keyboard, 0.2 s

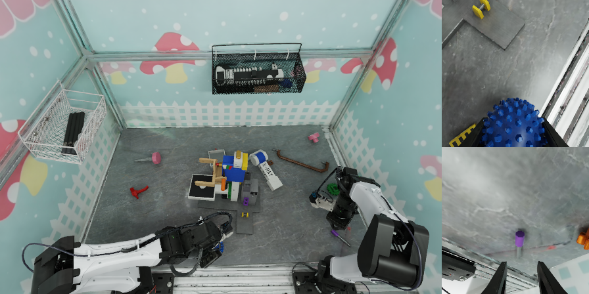R 435 822 306, 15 98 -13, 70 -1 71, 35. L -19 821 225, 44 86 25, 51 -1 -86, 59. Camera 892, 0 77 63, 100 0 0

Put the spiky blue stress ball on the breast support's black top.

L> a26 r28 w28 i2 e3 l5 x2
